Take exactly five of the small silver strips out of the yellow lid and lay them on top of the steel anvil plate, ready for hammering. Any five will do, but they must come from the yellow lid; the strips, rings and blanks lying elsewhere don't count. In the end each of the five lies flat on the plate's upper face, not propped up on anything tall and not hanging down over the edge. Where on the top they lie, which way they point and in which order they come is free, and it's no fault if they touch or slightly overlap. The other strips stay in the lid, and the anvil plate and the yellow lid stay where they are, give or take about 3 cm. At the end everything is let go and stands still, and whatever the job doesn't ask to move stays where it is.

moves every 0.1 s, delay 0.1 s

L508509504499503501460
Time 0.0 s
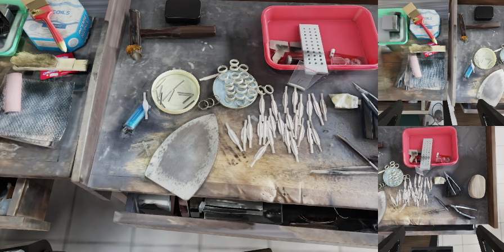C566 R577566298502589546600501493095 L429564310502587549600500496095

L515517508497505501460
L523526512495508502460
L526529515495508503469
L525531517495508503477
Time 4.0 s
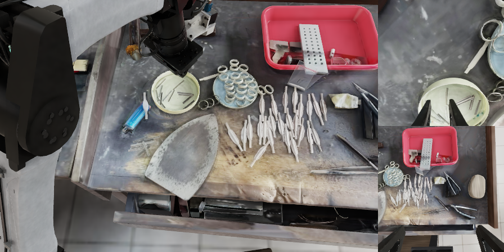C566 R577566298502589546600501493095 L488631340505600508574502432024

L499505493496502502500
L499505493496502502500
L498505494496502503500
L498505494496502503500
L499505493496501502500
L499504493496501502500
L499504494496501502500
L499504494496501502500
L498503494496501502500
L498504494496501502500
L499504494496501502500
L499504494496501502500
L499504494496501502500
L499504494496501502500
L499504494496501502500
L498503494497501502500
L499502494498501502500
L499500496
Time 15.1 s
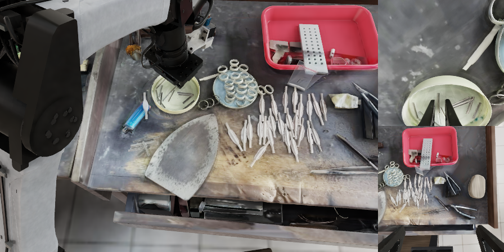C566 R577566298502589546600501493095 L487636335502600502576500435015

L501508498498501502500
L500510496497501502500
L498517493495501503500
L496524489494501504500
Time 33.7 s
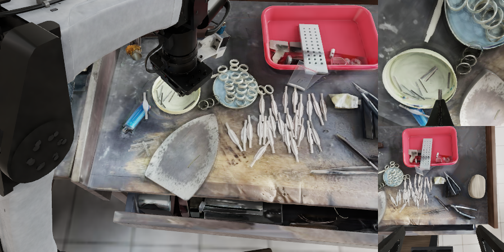C566 R577566298502589546600501493095 L490628324498600499569500428003

L504492498
L504492498
L504492498
L504492498
L504493498
L503495498
L502498499
hold
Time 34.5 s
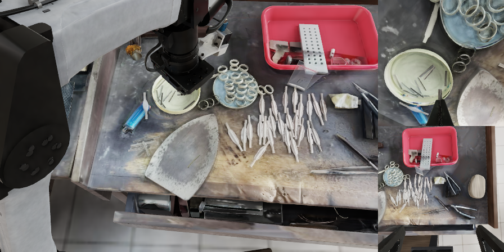C566 R577566298502589546600501493095 L492625324500600500569500428003

L499502500
L499502500
hold
L499502500
L498501489499498501499
L496500478499496501499
L494500464499494501499
L494502459500493500499
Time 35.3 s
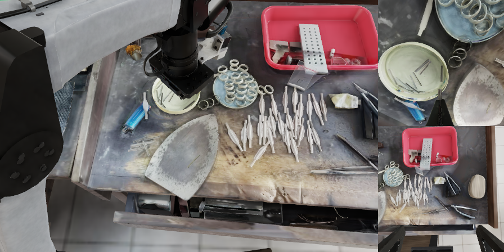C566 R577566298502589546600501493095 L491625319499600499571500429003

L496504463501492499498
L497508465501491499499
L497511465501490499499
L497513465501491499498
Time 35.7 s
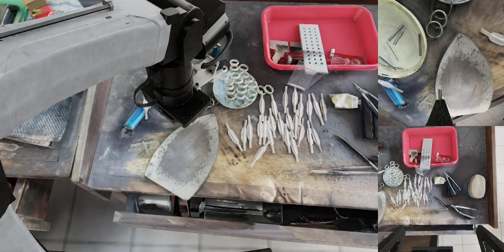C566 R577566298502589546600501493095 L489624303499600498575499434003

L497514468501491499498
L498513474502491499499
L499514479502492499499
L499512487501494500499
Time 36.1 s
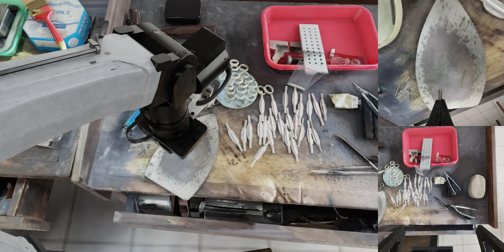C566 R577566298502589546600501493095 L488627293500600498579499438003

L500514493501496500499
L500516496501497500499
L499517496
L499515497
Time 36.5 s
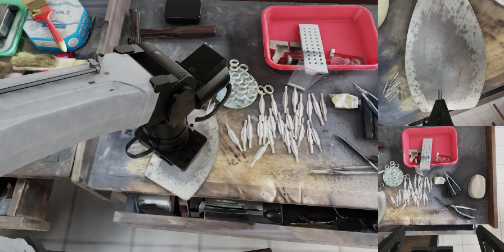C566 R577566298502589546600501493095 L488629290500600498581499441003

L500514501
L500513501
L499515501
L498516500
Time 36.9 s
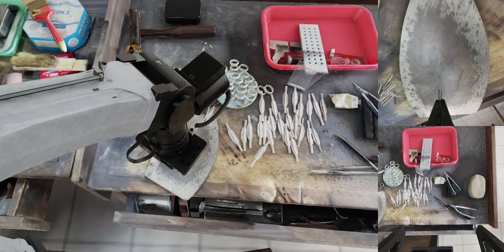C566 R577566298502589546600501493095 L488631289501600499581499442003

L498516500
L498514500
L498512500
L497512499
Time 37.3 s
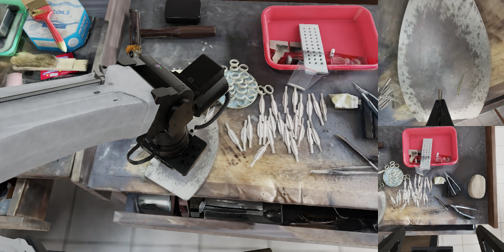C566 R577566298502589546600501493095 L488633290502600501581498442003

L497512498
L497511498498500503499
L497510499
L497509499
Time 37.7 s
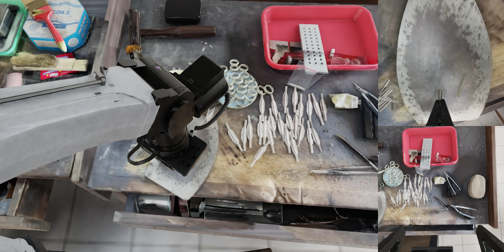C566 R577566298502589546600501493095 L488633290502600500581499442003

L497508499
L497508499
L497508499
L497508499
L497508499
L497508499
L498507499
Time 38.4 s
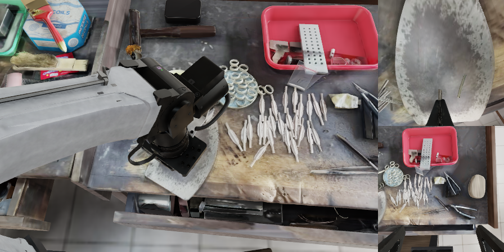C566 R577566298502589546600501493095 L488634289501600499581499442003

L498505500
L499502500
L499502500
L499502500
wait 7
L499501500500500500514
L499502500500500500509
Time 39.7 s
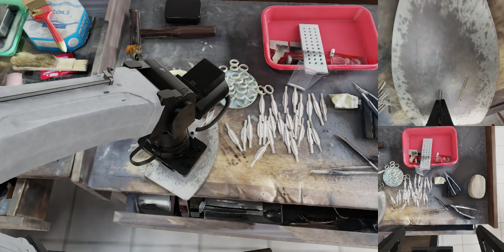C566 R577566298502589546600501493095 L488635289501600498581498442005

L498502500500500500506
L497502500
L497502500
L497502499
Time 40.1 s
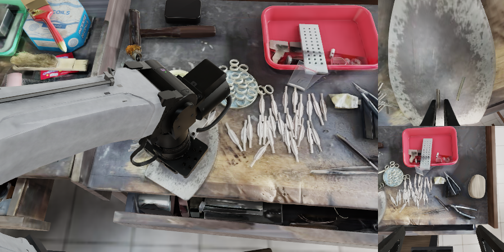C566 R577566298502589546600501493095 L488635289501600499581498441012

L497502499
L497492499
L497483499
L498474502
L498465504
L500466518503498499510
L499471529504497498510
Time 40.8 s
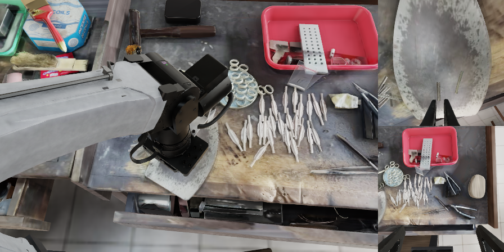C566 R577566298502589546600501493095 L489631290500600497581498442015

L496478539504495498506
L496485545504496499500
L497490545503496499500
L497492545503497499500
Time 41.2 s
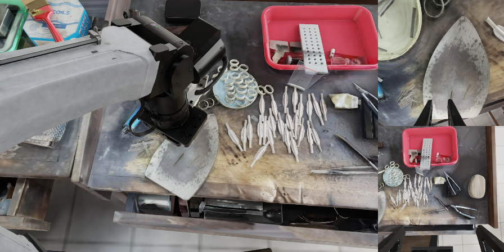C566 R577566298502589546600501493095 L488627301503600501585498448021

L498491546504497499500
L498491546504497499500
L498493544504497499500
L497495539503497499500
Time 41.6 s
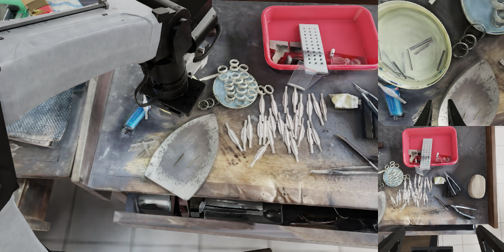C566 R577566298502589546600501493095 L488628315504600503588498453021

L497495533503498499500
L498493522
L495496513501500500500
L493499508500500501500
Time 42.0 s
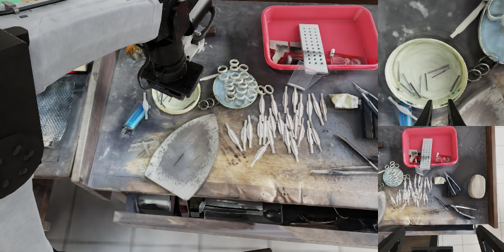C566 R577566298502589546600501493095 L488629324505600505590498456021

L492502507499499501500
L492502507
L494500506499499501500
L495499506
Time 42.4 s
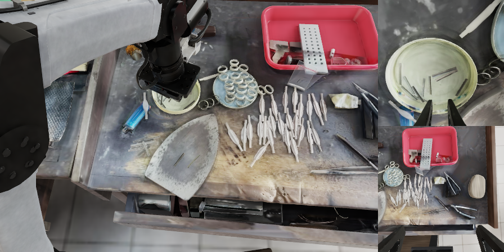C566 R577566298502589546600501493095 L486632324503600503590498457021

L495501506499500501500
L495500506
L495499506499500501500
L497496506
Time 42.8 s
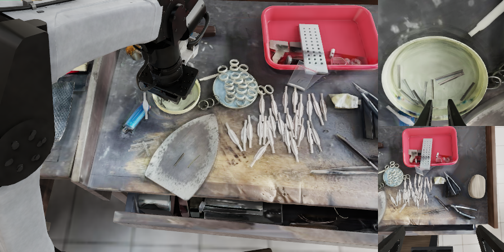C566 R577566298502589546600501493095 L485635324502600500591498458021

L498493506
L498492506
L498491506
L498491506
L498491506
L498491506
L498491505
L498491506
L498491506
L498491506
L498491506
L498491506
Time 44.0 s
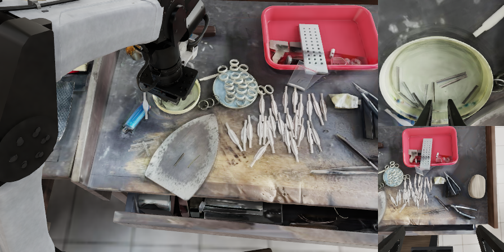C566 R577566298502589546600501493095 L484636324501600499591498458021

L498492504
L498495501
L499497499
L499497500
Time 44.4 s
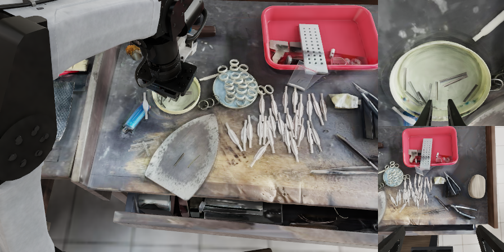C566 R577566298502589546600501493095 L484634326502600500591498458021

L500497500
L500497501
L500498501
L500497501
L500498501
L500498501
L500498501
L500498501
L499498501
L499498501
L498498501
L497498502
L498498501
L499498501
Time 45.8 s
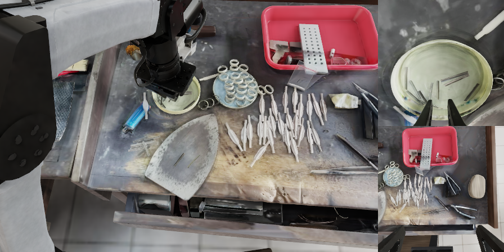C566 R577566298502589546600501493095 L483634326502600500591498458021

L499498500
L500498500
L500498500
L500498500
L500498500
L500498500
L500498500
hold
L500498500
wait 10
L500500500500501500489
L500501499500501500489
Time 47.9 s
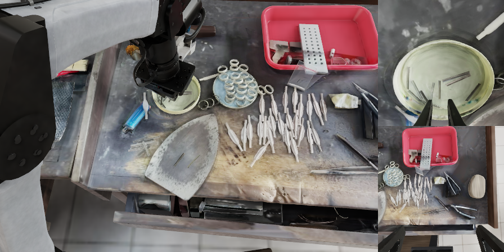C566 R577566298502589546600501493095 L483634326501600500591499458019

L500504498499501501494
L500506497
L500509497498500501500
L499513496497500502500
L498517494496500502500
L498521493494500503500
L495528490492500504500
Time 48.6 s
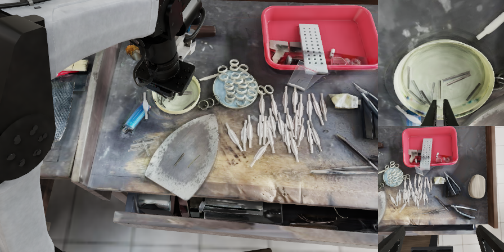C566 R577566298502589546600501493095 L483634326501600500590499457010

L494535487491500505500
L494532486492500505500
L494526486493500504500
L494523487494500503490
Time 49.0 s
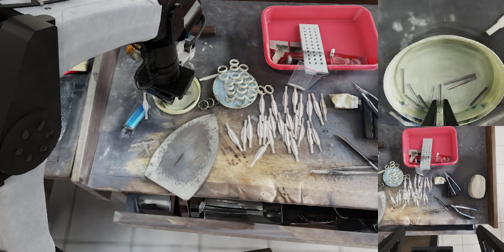C566 R577566298502589546600501493095 L482637325500600497591499457010

L493523488494500503490
L495524487493500503500
L496523487493500503500
L496523486493500503500
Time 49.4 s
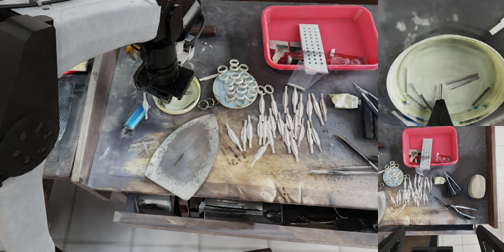C566 R577566298502589546600501493095 L482637325499600498590500457002

L500507494495500501499
L504490501497500500499
L504478501499500499499
L505469501501500498499
L503473494
L504475489
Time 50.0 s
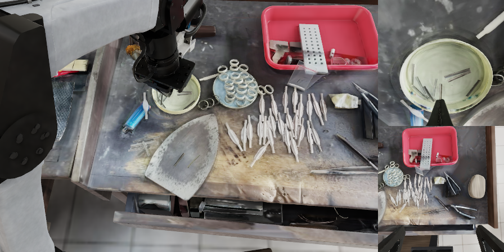C566 R577566298502589546600501493095 L482631326499600499590500457002

L504483492
L505492494
L505498496
L505499498
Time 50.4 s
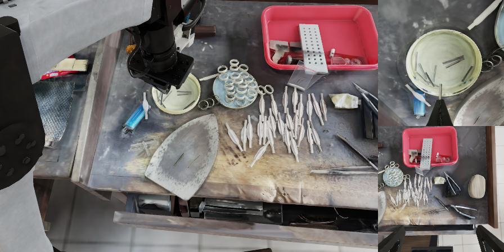C566 R577566298502589546600501493095 L482626324499600499590500457002

L505499499
L505499499
L505499499
L505499499
L505499499
L505499499
L505499499
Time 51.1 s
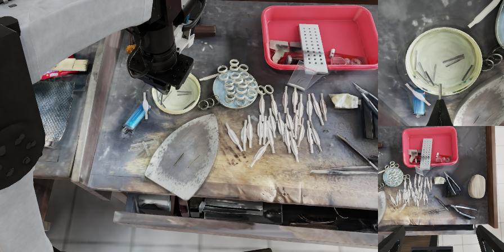C566 R577566298502589546600501493095 L482626324499600499590500457001

L505499500
L504499500
L503500500
L501502499
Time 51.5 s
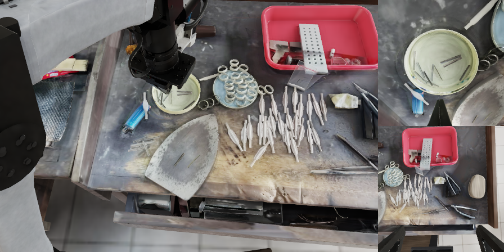C566 R577566298502589546600501493095 L483625324500600499590500457000

L501502499
L501502499
L501502499
L501502499
L501502499
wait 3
L501502502500504500500
L502503503500509500500
L503504505501517500500
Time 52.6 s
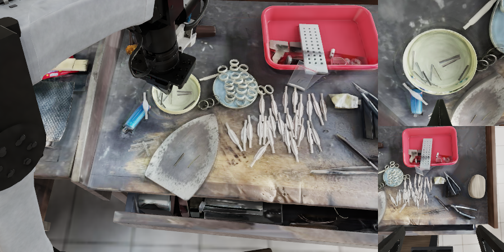C566 R577566298502589546600501493095 L483625324500600499590499457000

L505505508501524500500
L506506510502528500500
L507508511502530501500
L506511511502531501500
